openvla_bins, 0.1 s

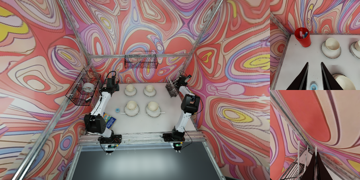R 603 -113 955, 69 -30 65, 60 74 -30, 4. L -209 -35 838, -2 -18 98, 100 -3 2, 30. Camera 882, 0 -64 -76

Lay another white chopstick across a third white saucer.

127 120 117 131 130 123 0 128 128 128 128 128 128 84
